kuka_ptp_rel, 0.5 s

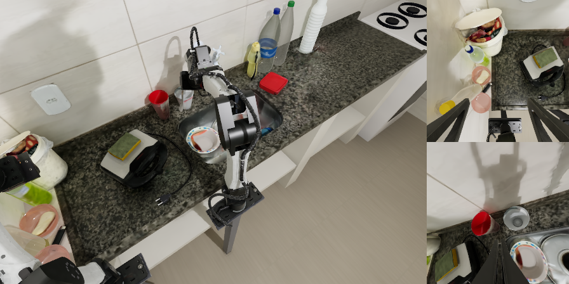R joints -16 96 77 -22 -20 11, 469 -303 342, 77 14 -62, -13 -92 -37, 5. L joints 12 76 99 -83 7 11, 275 271 451, 50 -1 -86, 0 -100 1, 94. Camera -211 -8 967, 49 -30 -82, -55 -84 -1

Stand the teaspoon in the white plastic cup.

R: PTP_REL {A1 -0.97, A2 5.63, A3 6.21, A4 3.41, A5 -2.30, A6 -5.31}
R: GRIP(0.0)
L: GRIP(93.6)
